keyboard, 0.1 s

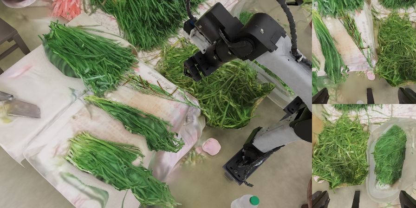R 464 633 736, -28 89 36, 76 -2 65, 93. L 124 633 455, -30 88 36, 76 0 65, 93. Camera 941, 0 89 46, 100 0 0

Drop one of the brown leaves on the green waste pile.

L> a2 f6 w3 k1 e4 x10
